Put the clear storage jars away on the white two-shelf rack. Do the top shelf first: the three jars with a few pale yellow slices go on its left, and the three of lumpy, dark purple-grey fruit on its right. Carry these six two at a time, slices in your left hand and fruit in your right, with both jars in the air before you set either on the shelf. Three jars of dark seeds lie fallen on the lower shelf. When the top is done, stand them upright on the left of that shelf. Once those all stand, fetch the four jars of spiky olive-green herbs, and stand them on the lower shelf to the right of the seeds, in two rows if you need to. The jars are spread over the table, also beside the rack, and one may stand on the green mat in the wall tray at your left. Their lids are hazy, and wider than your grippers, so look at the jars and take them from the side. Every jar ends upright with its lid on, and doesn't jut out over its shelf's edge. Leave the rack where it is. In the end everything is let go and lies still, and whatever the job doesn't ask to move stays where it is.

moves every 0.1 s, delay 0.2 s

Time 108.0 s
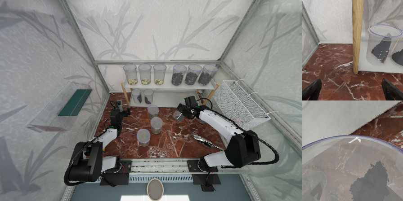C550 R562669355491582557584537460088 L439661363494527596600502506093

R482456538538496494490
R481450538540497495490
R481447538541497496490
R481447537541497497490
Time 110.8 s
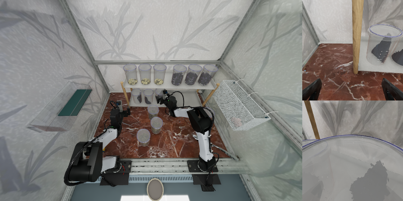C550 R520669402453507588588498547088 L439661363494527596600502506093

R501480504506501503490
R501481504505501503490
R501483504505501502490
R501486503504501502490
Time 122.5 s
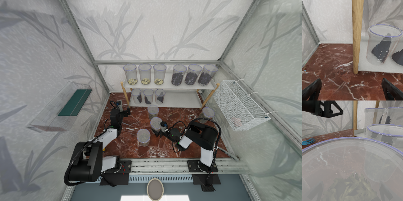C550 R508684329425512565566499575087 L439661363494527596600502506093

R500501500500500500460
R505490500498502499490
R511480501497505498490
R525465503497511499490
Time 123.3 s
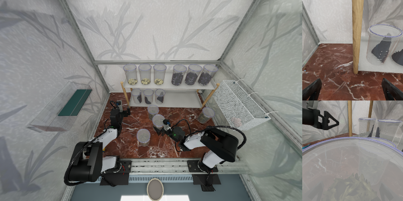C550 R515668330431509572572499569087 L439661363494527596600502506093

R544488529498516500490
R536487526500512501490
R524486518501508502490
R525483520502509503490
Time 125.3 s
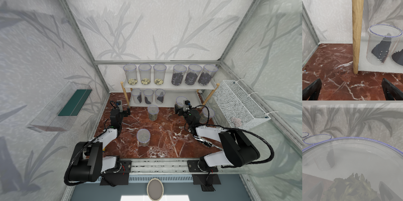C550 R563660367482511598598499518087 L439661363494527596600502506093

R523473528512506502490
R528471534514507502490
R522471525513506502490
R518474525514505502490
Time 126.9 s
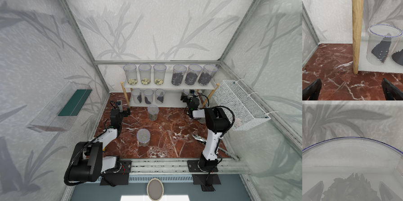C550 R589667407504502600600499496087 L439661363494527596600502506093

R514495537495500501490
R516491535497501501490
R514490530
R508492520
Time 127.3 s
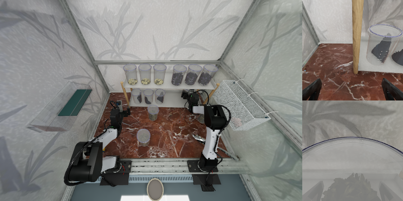C550 R593667417505507600600499495087 L439661363494527596600502506093

R503495514501500500490
R500496510504500500490
R499498508503500500490
R500497505502500500490
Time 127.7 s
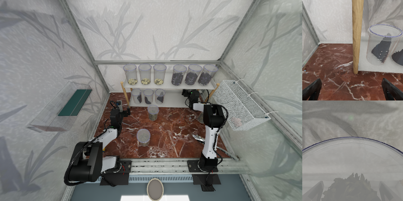C550 R595669424506510599600499494087 L439661363494527596600502506093

R500493503
R500490503503499500490
R500492502502499500490
R499493502
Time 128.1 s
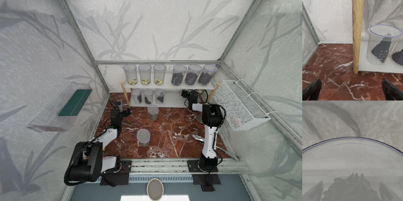C550 R595674424506512599600499494087 L439661363494527596600502506093

R498495502501499500490
R498498502
R499500501500499500490
hold
hold
R498500501
R498500501
R498500501
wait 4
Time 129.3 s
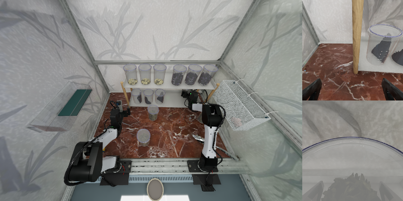C550 R595674425505512599600499495087 L439661363494527596600502506093

hold
R500500500500500500514
R501500500500500500507
R501500500500500500507
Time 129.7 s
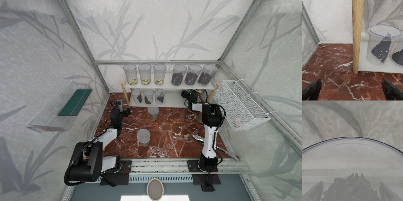C550 R595674425505512599600499495087 L439661363494527596600502506093

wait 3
R500496489501501500500
R500492479502501500500
R500490464
R501480456504502499500
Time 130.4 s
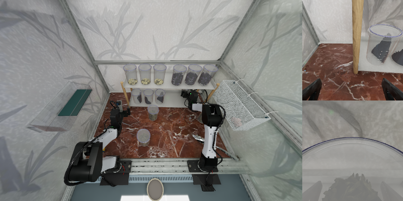C550 R594675424504513599600499496092 L439661363494527596600502506093

R501468459508502499500
R501470459506502498500
R501479458502503497500
R501489454498504496500
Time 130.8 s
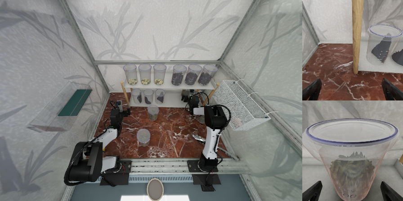C550 R594676410504515599600499496092 L439661363494527596600502506093

R501489466499504497500
R498487465498504497500
R495484462497504497500
R493485453495504496500
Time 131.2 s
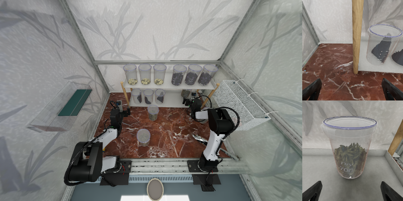C550 R595676400507519598600496494092 L439661363494527596600502506093

R495480452493504496500
R497481453492504497500
R500485454490504497500
R503490452490503499500
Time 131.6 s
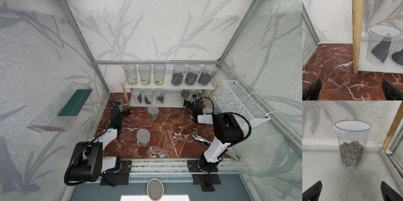C550 R592670387509522597599493492092 L439661363494527596600502506093

R506496451489503500500
R508500451489502501500
R513504451489503501500
R516510450489504501500
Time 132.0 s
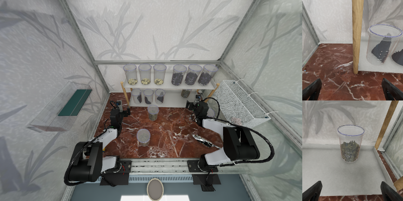C550 R592661375511525596599491491092 L439661363494527596600502506093

R519515448488505502500
R518519448488505502500
R518520449488505503500
R517523449488505503500
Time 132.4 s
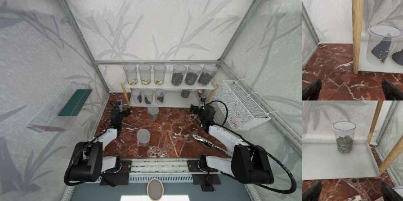C550 R598658360516531594599491486092 L439661363494527596600502506093

R517525450489506504500
R516528449490506505500
R515528453490506505500
R518534459492507506500
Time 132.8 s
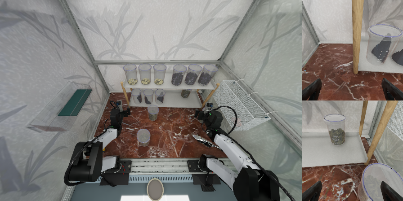C550 R604658348520535591598492481092 L439661363494527596600502506093

R519539466494508507500
R515539474495507507500
R510537483495506507500
R507529491496504506500
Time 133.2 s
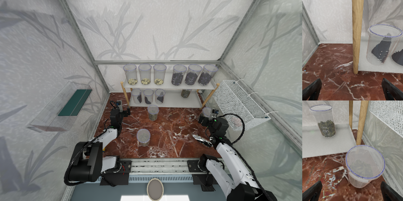C550 R611664336527539588596494473092 L439661363494527596600502506093

R508527494497504505500
R507524495498504504500
R505521495498504503500
R503513495500503502500
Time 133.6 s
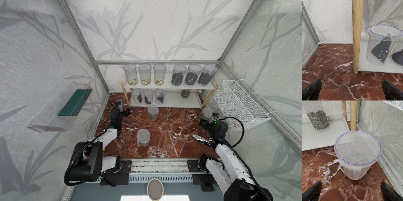C550 R614672334530545584595497469093 L439661363494527596600502506093

R503508498
R504508500
R504511502
R504511502
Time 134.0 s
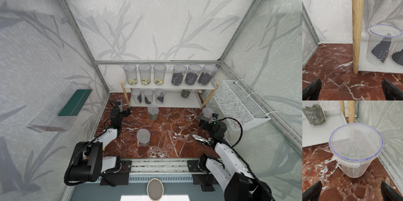C550 R614675334530546583595497467093 L439661363494527596600502506093

R504511502
R503506500
R502505498
R501504496
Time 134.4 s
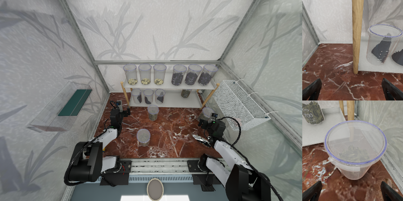C550 R616678336530547583594497467093 L439661363494527596600502506093

R501505495
R500507495
R500507494
R500506495
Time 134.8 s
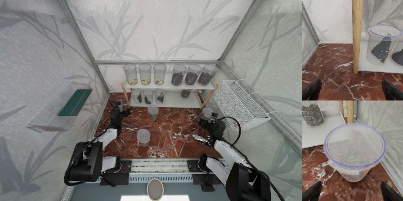C550 R616677337531546583594498467093 L439661363494527596600502506093

R500503497
hold
hold
hold
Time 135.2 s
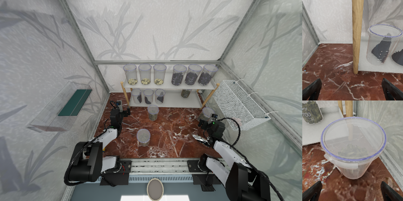C550 R616679335531547583594499466093 L439661363494527596600502506093

hold
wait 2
R505504511503499498500
R511507522506499497500
R514507531510500496500
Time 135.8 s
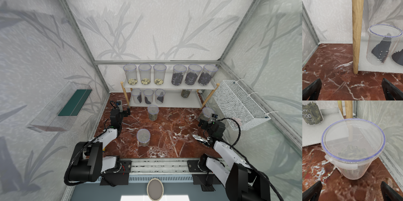C550 R616678336531546583594499466093 L439661363494527596600502506093

R513503532512499495500
R511490530515499494500
R510481528516499493500
R509482525514499494500
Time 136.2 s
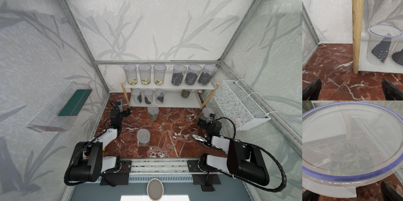C550 R619687342531546583594499465093 L439661363494527596600502506093

R508484522512499494500
R508485521511499495500
R507484518509499495500
R507485517508499496500
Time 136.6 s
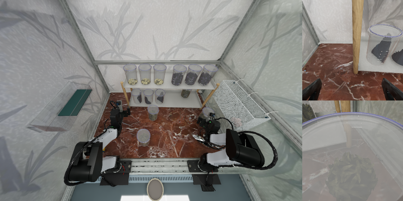C550 R621687347533537587594499465093 L439661363494527596600502506093

R506487516507500496500
R506492516506500496500
R506494515506500497500
R504493513505499497500
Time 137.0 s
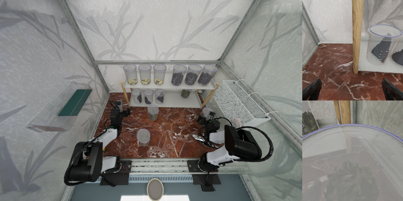C550 R622686350533531589594500465093 L439661363494527596600502506093

R503490511504499497500
R503490509504499497500
R503492507503500498500
R503493507502500498500
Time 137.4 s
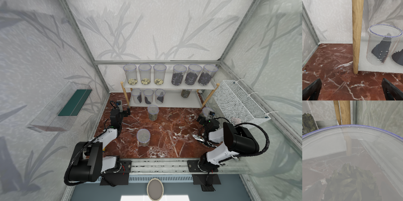C550 R622686352533529590594500465093 L439661363494527596600502506093

R502495506
R502497505
R501500503
hold
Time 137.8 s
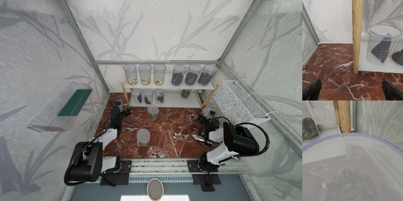C550 R623684353534526590594499465093 L439661363494527596600502506093

hold
hold
hold
hold
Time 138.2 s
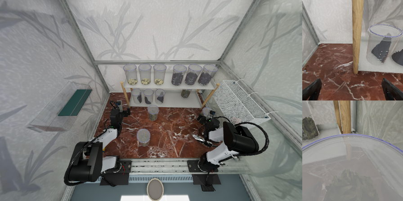C550 R623684354534527590594499465093 L439661363494527596600502506093

R500500500500500500460
R500500500500500500460
R500500500500500500460
R500500500500500500460
R500500500500500500460
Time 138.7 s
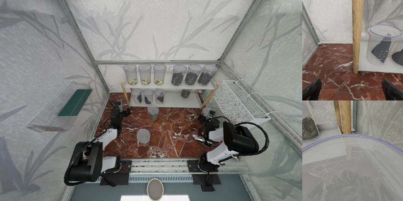C550 R623684354534526590594499466087 L439661363494527596600502506093

R500488497500501500490
R501477494499503501490
R489465491
R478456489
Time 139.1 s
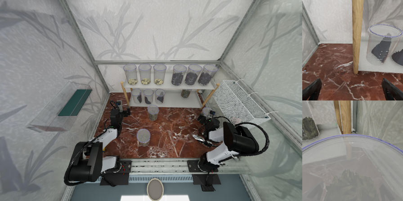C550 R623683353534528590594499465087 L439661363494527596600502506093

R468453499502499500490
R468456508501497501490
R476461523501498502490
R480463534501498502490
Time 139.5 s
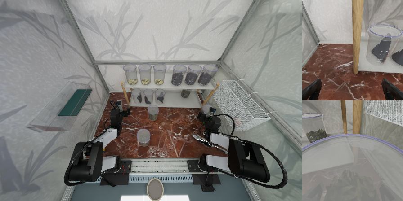C550 R615669352532524592595498468087 L439661363494527596600502506093

R485461541506499501490
R489459546511500501490
R494471545513502501490
R497478545514502501490
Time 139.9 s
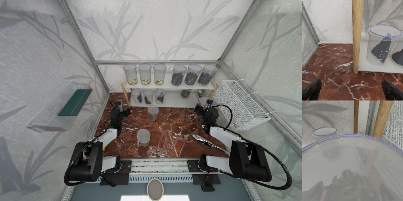C550 R608658364527522594596498473087 L439661363494527596600502506093

R499481540515502501490
R501486537513503501490
R502490535511503501490
R502496536508503501490
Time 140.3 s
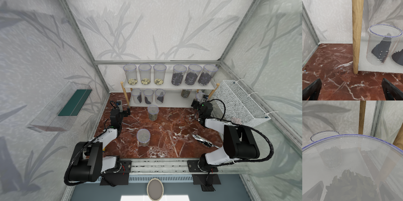C550 R607661378527520594596499472087 L439661363494527596600502506093

R501492526507503501490
R502495526505503501490
R503496528503503501490
R504499532502503502490
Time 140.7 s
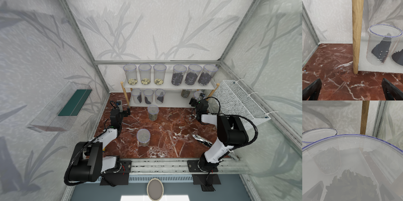C550 R608667388529521593596498471087 L439661363494527596600502506093

R504498527500502502490
R505495521499502502490
R504493517501501502490
R504493515504501501490
